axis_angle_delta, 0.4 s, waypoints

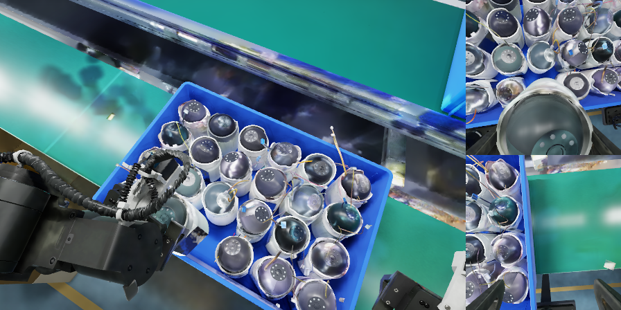R 226 -328 270, 46 -4 -89, -8 -100 0, 91. L 139 82 299, 43 -16 -89, -9 -99 14, 82. Camera 117 -60 735, 37 20 -90, 48 -88 0

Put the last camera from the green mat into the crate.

right rotation: -0.34 0.94 0.08 0.1; gripper: 9.1
left position: 0.9 -2.2 -2.9; rotation: 0.71 0.01 0.70 5.9; gripper: 6.6
